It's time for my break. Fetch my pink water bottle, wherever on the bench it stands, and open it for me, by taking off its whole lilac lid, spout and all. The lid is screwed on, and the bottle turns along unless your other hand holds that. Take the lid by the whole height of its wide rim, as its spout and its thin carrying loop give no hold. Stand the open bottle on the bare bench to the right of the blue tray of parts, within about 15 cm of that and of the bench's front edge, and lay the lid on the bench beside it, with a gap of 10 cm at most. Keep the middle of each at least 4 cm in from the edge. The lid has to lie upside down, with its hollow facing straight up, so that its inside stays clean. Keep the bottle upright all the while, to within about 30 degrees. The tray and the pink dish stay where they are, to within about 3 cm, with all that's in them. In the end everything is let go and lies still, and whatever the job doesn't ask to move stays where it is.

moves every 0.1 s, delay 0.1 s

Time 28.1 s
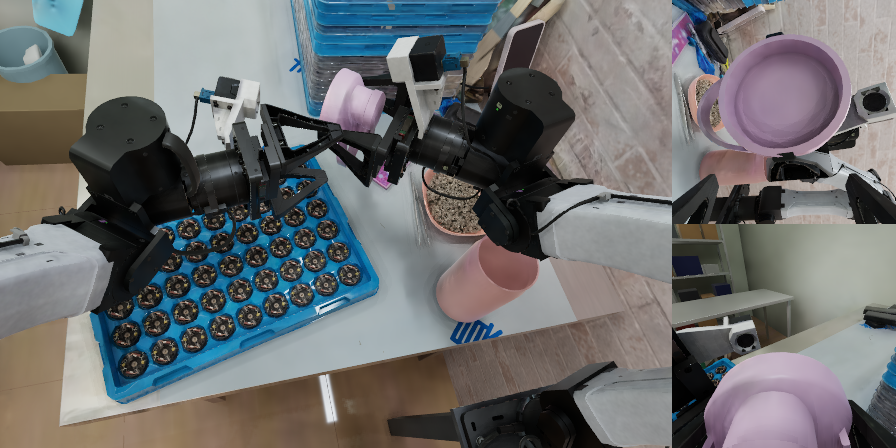C563 R509584331409506540540503592088 L509586316593504536508401490094

R499491495503499503490 L500482508492505494500
R500495497 L500481507492505494500
R501497498 L500483506493505495500
R501497499 L499485503496504496500
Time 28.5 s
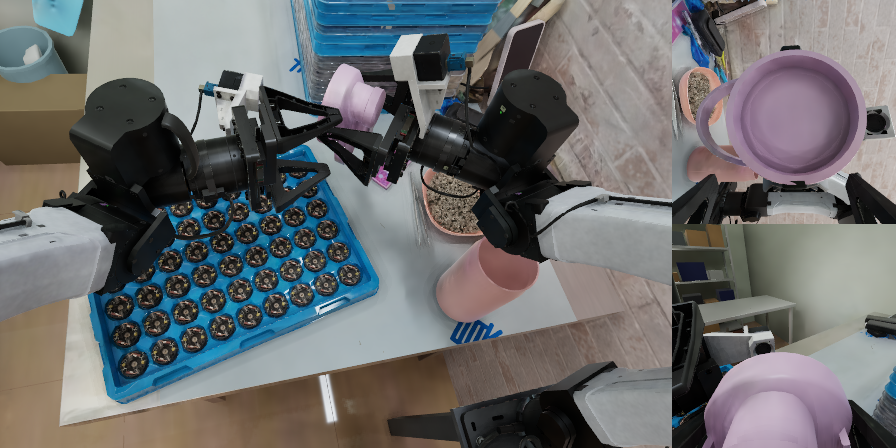C563 R509582331408503539539501592088 L509585318594503533503400498094

R501497499 L500487501498503497500
L500488500499502498500
L500488501
L500488501
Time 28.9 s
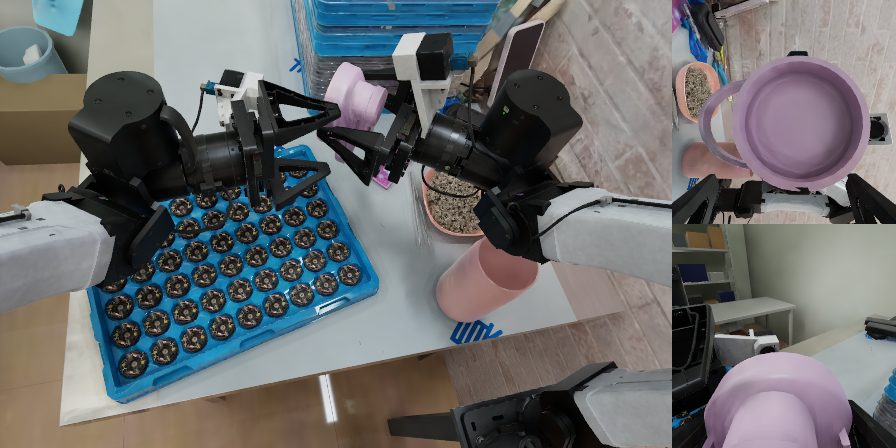C563 R509581330408502539539501592088 L509584318595503531502400502094

R500502501 L500487501
R500502501 L500488501
R500502501 L499491500
R500502500 L499494499
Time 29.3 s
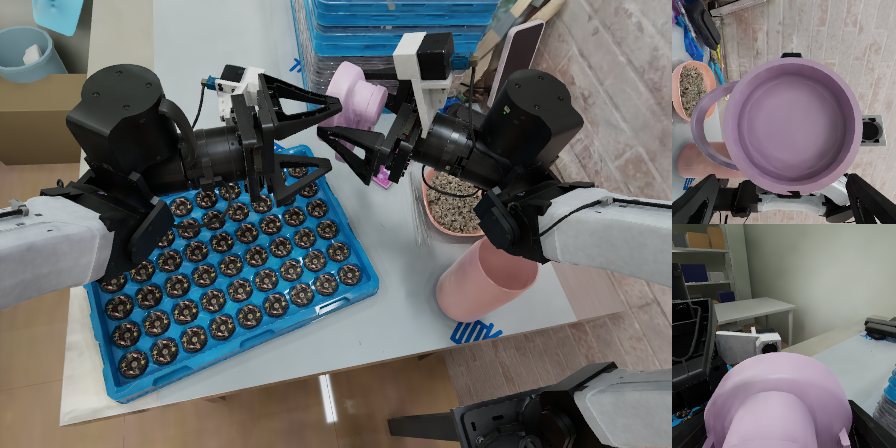C563 R509580330408501539539501592088 L509582319595502530501400502094

R500502500 L500495499
R500502500 L500496499
R500502500 L500495499
R500502500 L500495499
L500496499
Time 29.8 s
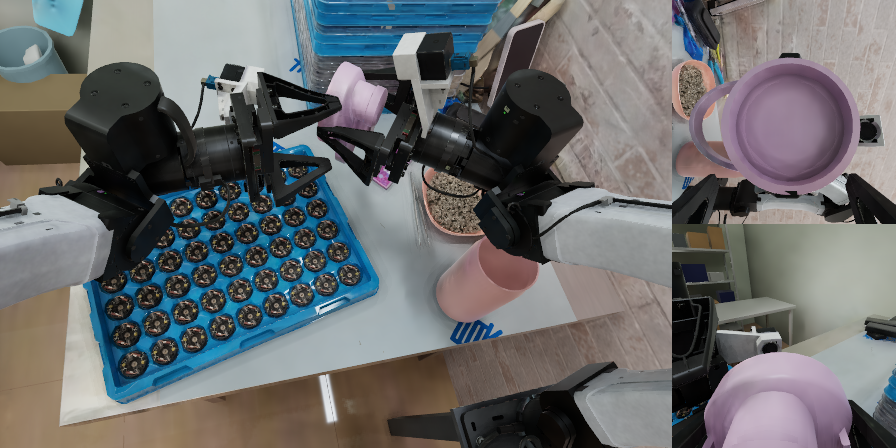C563 R509581330408502539539501592088 L509582319595502530501400503094

L500496499
L500496499
L500496499
L500497500
hold
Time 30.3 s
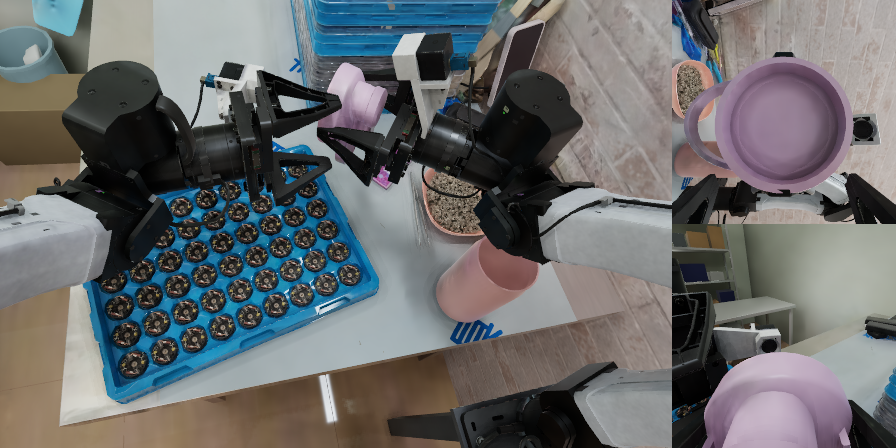C563 R509581330408502539539501592088 L509582319595501530501400502094

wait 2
R498500497
R496499493
R494498489
R494495487
